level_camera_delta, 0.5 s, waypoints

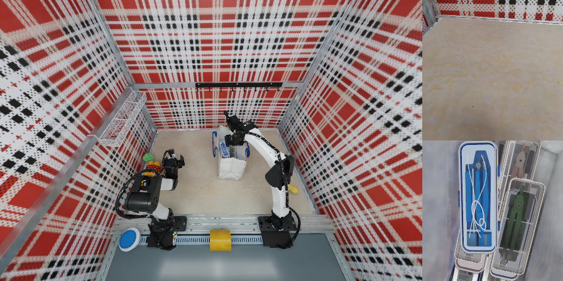R 124 681 541, -14 93 35, 98 8 16, 61. L -265 787 509, -20 32 93, 98 3 20, 91. Camera 895, -1 77 64, 100 1 0

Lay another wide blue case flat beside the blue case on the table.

R479583545506502499501 L500500500
